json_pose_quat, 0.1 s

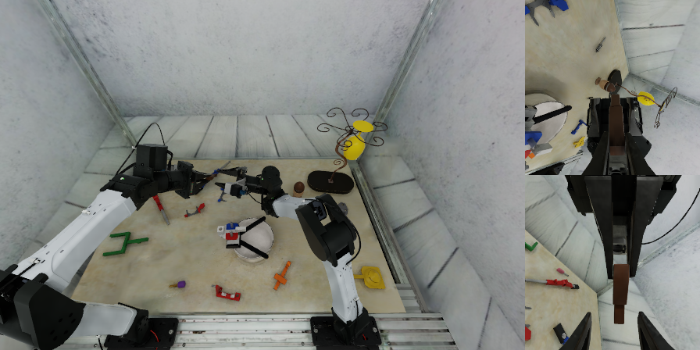R 414 91 244, 14 98 15, 55 -20 81, 43. L 386 125 276, 56 -62 -55, 56 -21 80, 12. Camera -55 -55 792, 66 -1 -75, -1 -100 0
{"right": {"position": [0.414, 0.091, 0.244], "rotation": [0.177, -0.241, -0.607, -0.736], "gripper": 0.043}, "left": {"position": [0.386, 0.125, 0.276], "rotation": [0.462, 0.769, 0.429, 0.107], "gripper": 0.012}}

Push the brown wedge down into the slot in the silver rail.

{"right": {"position": [0.422, 0.099, 0.248], "rotation": [0.170, -0.249, -0.605, -0.737], "gripper": 0.044}, "left": {"position": [0.386, 0.125, 0.277], "gripper": 0.000}}
